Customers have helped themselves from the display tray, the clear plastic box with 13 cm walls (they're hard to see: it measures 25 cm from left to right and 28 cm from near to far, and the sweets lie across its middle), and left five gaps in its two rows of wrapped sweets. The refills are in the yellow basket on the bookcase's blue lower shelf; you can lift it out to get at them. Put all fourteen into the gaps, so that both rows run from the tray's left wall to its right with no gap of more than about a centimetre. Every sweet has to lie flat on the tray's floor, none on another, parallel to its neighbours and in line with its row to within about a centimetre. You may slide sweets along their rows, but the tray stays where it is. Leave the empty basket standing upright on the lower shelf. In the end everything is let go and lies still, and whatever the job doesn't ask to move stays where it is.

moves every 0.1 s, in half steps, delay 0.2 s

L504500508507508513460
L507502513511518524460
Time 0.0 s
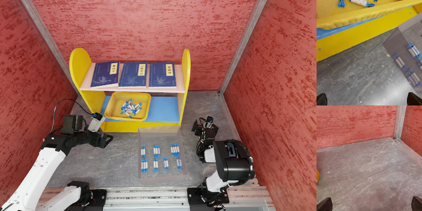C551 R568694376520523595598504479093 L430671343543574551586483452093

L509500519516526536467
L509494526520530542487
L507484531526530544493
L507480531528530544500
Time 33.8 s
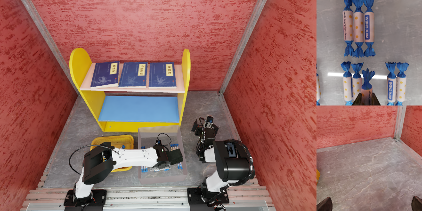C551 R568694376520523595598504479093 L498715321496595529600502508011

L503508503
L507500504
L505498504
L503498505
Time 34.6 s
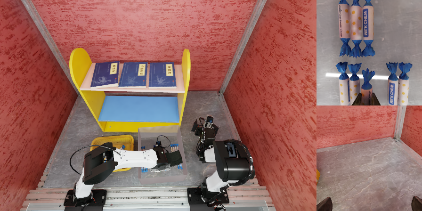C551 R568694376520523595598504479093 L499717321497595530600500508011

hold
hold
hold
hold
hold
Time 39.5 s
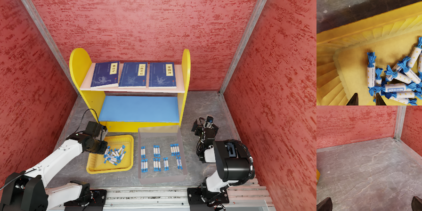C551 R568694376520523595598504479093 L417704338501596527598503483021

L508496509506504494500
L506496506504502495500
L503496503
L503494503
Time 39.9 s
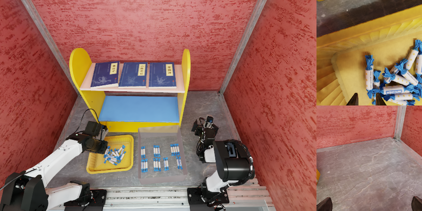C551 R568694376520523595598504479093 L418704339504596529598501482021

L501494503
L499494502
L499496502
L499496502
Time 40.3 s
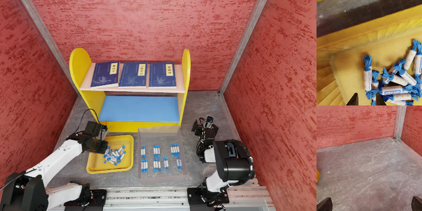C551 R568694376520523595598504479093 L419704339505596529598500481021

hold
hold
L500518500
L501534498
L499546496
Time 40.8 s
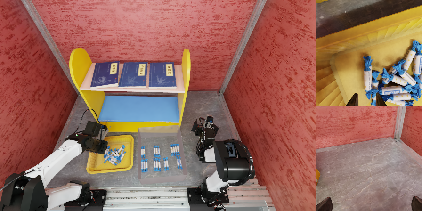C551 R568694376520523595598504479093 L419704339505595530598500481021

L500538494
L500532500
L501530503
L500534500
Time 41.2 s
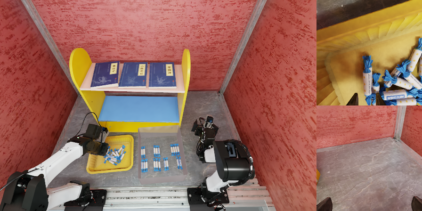C551 R568694376520523595598504479093 L419708338505595530598500481021

L501530496
L501526498
L501524498
L499528496
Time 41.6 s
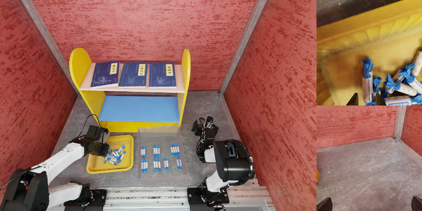C551 R568694376520523595598504479093 L419711338506595531598500481021

L500532494
L499526496
L499520496
L501514498
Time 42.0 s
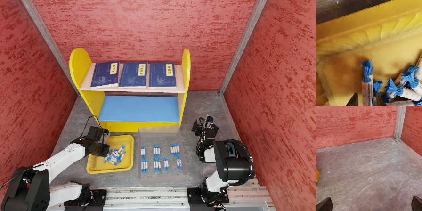C551 R568694376520523595598504479093 L419714338506595531598500481021

L499512496
L500514494
L499514491
L499512491
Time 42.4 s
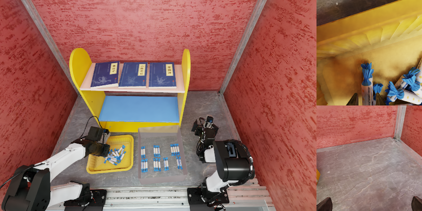C551 R568694376520523595598504479093 L419714339506595532598500481021

L500506494
hold
hold
hold
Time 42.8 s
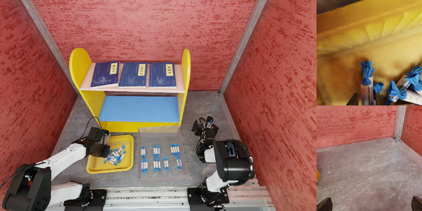C551 R568694376520523595598504479093 L419716338505595530598500481021

L500500500500500500487
L500500500500500500487
L500500500500500500494
hold
hold
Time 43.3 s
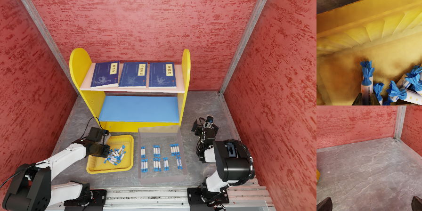C551 R568694376520523595598504479093 L419716338505595530598500481011

hold
L500498500
L499496502502500501500
L501478503513500498500
L501460504523500495500
L512432502518494495500
L525412500509486499500
L548410488496478501500
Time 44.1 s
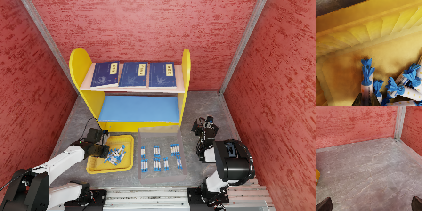C551 R568694376520523595598504479093 L419713338506593535598500481011

L561408479491472501500
L563414467489466503500
L556422461484460505500
L552424460483456507500
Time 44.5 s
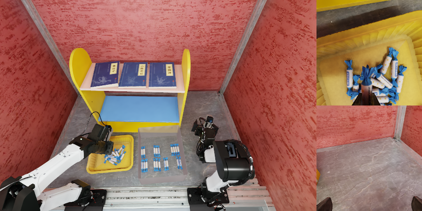C551 R568694376520523595598504479093 L430699338507592538599498485011

L552424462485454508500
L524446470489464507500
L494472479493472508500
L471492487495480509500
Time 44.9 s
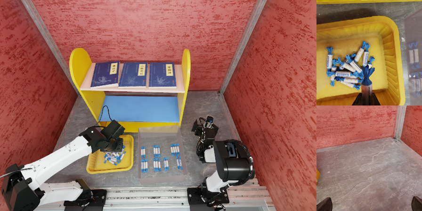C551 R568694376520523595598504479093 L444687334503595532600497497011

L473494492497488510500
L482492497500492506500
L484490499501494504500
L489490501
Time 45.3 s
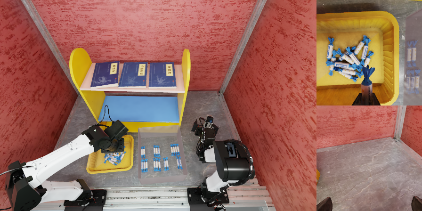C551 R568694376520523595598504479093 L444686331499596530600499506011

L493490502
L497492503
L499494502
hold
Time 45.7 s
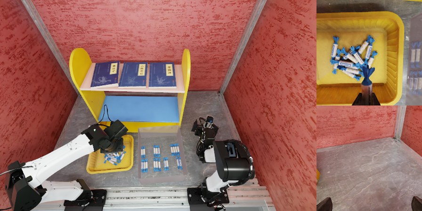C551 R568694376520523595598504479093 L442685331497596529600501508011

hold
hold
hold
hold
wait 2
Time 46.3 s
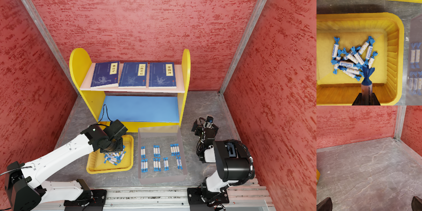C551 R568694376520523595598504479093 L442685331497595530600501508011

hold
L529490494
L555478490
L578470486
L560486487
L555500486496494505500
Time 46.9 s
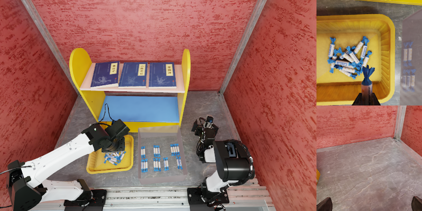C551 R568694376520523595598504479093 L448681331499595531600499506011

L558506482496492507500
L573506481498494508500
L561508486498494506500
L557514484498492506500
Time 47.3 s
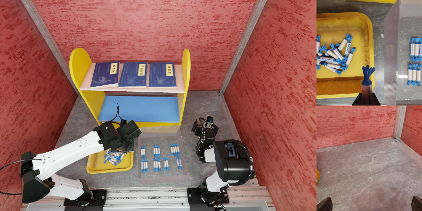C551 R568694376520523595598504479093 L459678329500595531600499506011

L559520485498492506500
L574524483498494506500
L559524485498496506500
L553536485498494506500
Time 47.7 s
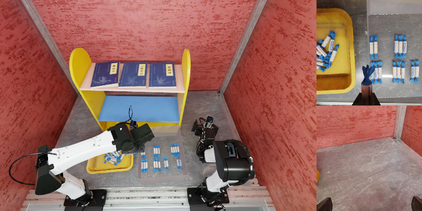C551 R568694376520523595598504479093 L471678327500595532600498506011

L552546487498494506500
L565556487501494504500
L556550488
L554558489
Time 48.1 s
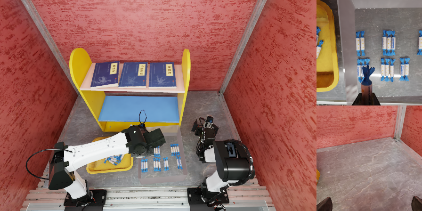C551 R568694376520523595598504479093 L481682325499595531600499507011

L552564493
L559576493
L549568492
L549570492
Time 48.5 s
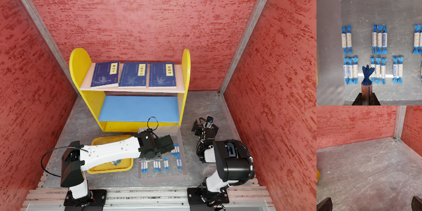C551 R568694376520523595598504479093 L489690323498595531600500508011

L550570493
L553576491
L547574492
L531568493
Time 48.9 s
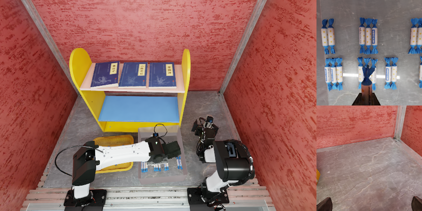C551 R568694376520523595598504479093 L496699322498595531600500508011

L522558496
L514552496
L506554494
L500554492500500506500
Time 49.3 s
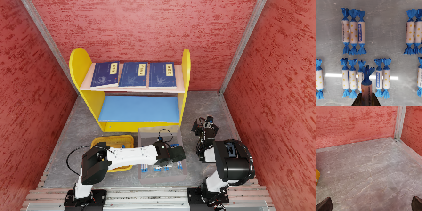C551 R568694376520523595598504479093 L502706322499595531600498509011

L495556490500500508500
L490556491500500508500
L488554490499500510500
L488554490499500510500
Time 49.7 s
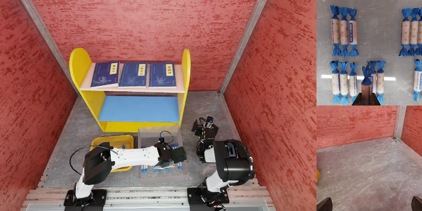C551 R568694376520523595598504479093 L504709322501595532600496509011

L490550491499500510500
L488544490499500510500
L487540490499500510500
L485536489499500510500
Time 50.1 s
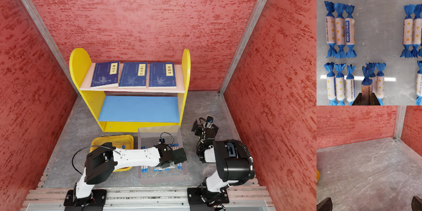C551 R568694376520523595598504479093 L504712322501595532600496509011

L485536489499500510500
L483536488499500510500
L483536488499500510500
L484532491499500510500
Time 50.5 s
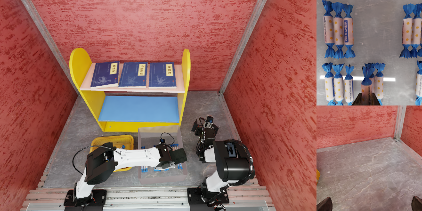C551 R568694376520523595598504479093 L505713322501595532600496509011

L489520495498500506500
L496506499
hold
L501496503
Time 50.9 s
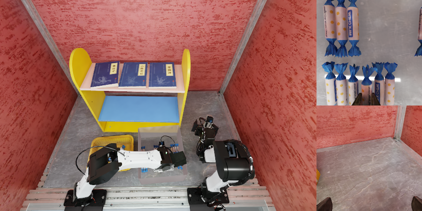C551 R568694376520523595598504479093 L503717321497595531600501508011

L500496500
L500496500
L500496500
L500496500
L500496500
L500496500
L500496500
L500496500
L502492501501500498510
L502488501501500498510
L504470501502500492507
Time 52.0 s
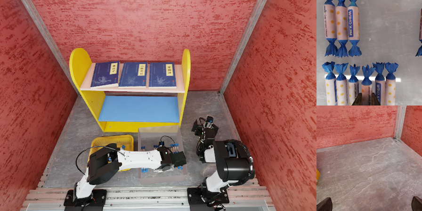C551 R568694376520523595598504479093 L503717321497595531600501508012

L504452501504500489500
L486418506504502489500
L470390509502506492500
L436382516501508496500
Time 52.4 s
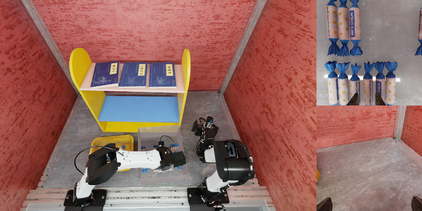C551 R568694376520523595598504479093 L502715321498595532600499508020

L407388521499510502500
L388400522498512508500
L385406519497514510500
L384416516495518509500
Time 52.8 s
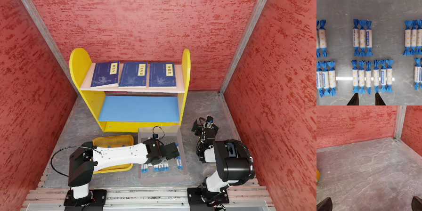C551 R568694376520523595598504479093 L494697324504594534600493507020

L380426515493518508500
L387448513493518508500
L399468508493518508500
L408484505493520508500
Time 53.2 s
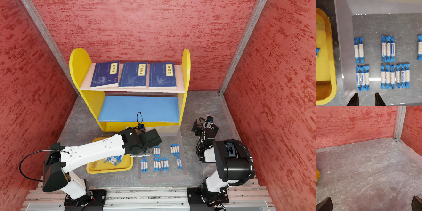C551 R568694376520523595598504479093 L476683329503594535600495504020

L444494499492518506500
L444498504495516503500
L441504507496516501500
L425508512496516501500
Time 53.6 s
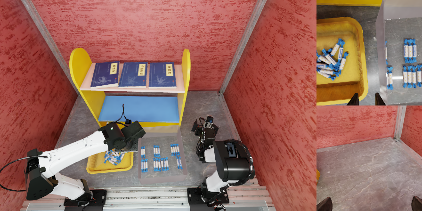C551 R568694376520523595598504479093 L461679331501594534600499500020

L452500512499514497500
L460506513499516496500
L457520516499518496500
L440530519499516496500
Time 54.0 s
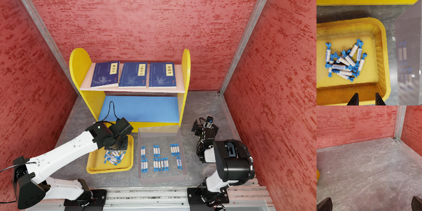C551 R568694376520523595598504479093 L449681333499595532600502498020

L463516518502514494500
L471518518502518492500
L472528523504518493500
L453542523502516494500
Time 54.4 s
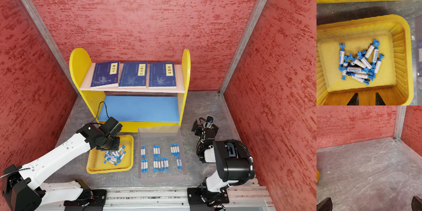C551 R568694376520523595598504479093 L438685334498596530600503496020

L471528520504516493500
L475524526507518492500
L474526530509518492500
L463532530507516492500
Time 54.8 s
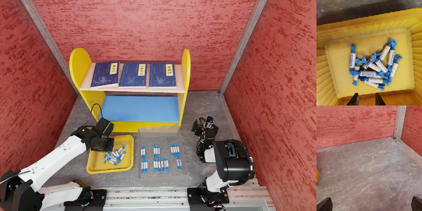C551 R568694376520523595598504479093 L429692335499596527600503494020

L473526527506516494500
L487522527509518492500
L498522527511518493500
L499524523509514492500
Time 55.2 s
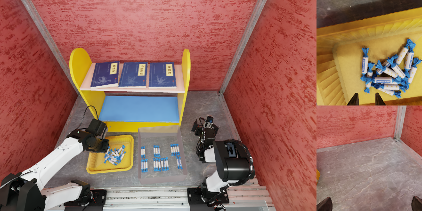C551 R568694376520523595598504479093 L421698337500596526600503491020

L501518523508512494500
L503514524508510494500
L505512525508508494500
L504514520506506494500
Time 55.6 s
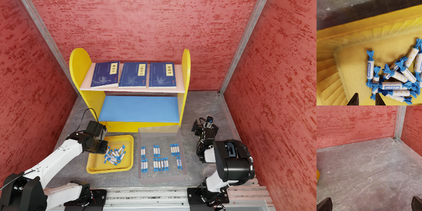C551 R568694376520523595598504479093 L418703337500596528599503488020

L502514520506506494500
L502514520504506493500
L505510518504506493500
L509506518504506495500
